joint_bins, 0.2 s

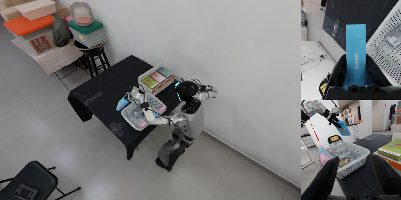R joints 26 -63 -30 -26 75 0 46, 228 -183 220, 66 75 0, 74 -65 -16, 57. L joints -105 64 -57 15 -4 53 -61, 437 190 275, 68 -3 -73, -69 -37 -63, 22. Camera -151 657 1172, 38 -50 -78, -79 -61 0

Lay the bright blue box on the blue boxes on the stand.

113 120 136 141 137 131 142 187 131 136 116 101 150 102 146 56
